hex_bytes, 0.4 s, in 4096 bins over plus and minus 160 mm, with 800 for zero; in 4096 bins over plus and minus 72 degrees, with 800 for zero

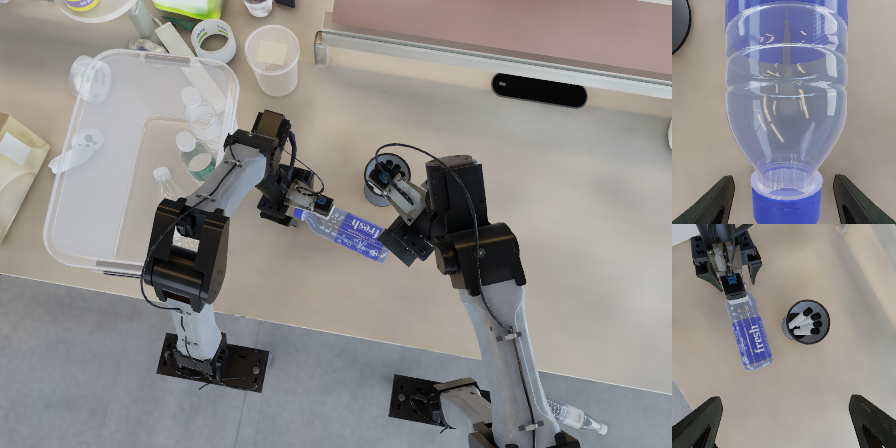R 115 794 219, -25 86 43, 65 -18 74, 92. L -73 1033 289, 38 91 -18, -42 0 -91, 72. Camera 1064, 0 97 24, 100 0 0

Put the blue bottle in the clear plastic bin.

8048038008008008000007F98088167FE7FC7FDAD2
